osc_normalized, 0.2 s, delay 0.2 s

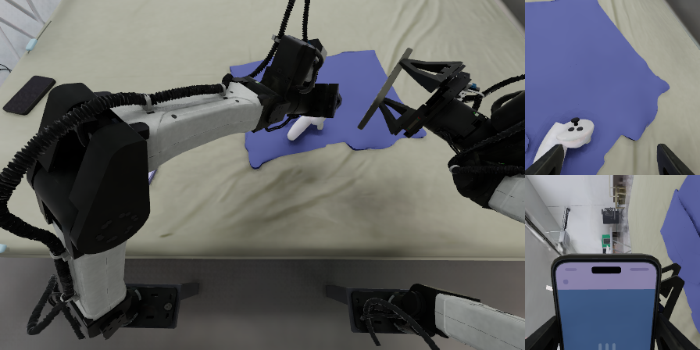R 390 -231 251, 74 67 -1, -2 1 -100, 77. L 455 -136 141, 51 -68 -52, -50 -73 47, 77. Camera 72 7 531, 42 0 -91, 2 -100 0

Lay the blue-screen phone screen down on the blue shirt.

[0.000, 0.000, 0.000, 0.000, 0.000, 0.000, 0.15, -0.122, -0.030, 0.147, -0.415, 0.354, -0.094, -1.00]
